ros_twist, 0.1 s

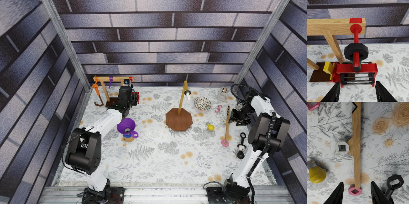R 371 -428 77, 5 12 -99, -34 -93 -13, 44. L 499 200 197, 88 -1 -48, -3 -100 -2, 55. Camera -120 59 893, 63 0 -78, 0 -100 0

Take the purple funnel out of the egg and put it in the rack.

right_twist: {linear: {x: 0.000, y: 0.000, z: 0.000}, angular: {x: 0.00, y: 0.00, z: 0.00}}
right_gripper: {position: 0.044}
left_twist: {linear: {x: -0.128, y: -0.035, z: 0.006}, angular: {x: 0.77, y: 0.48, z: -0.70}}
left_gripper: {position: 0.056}
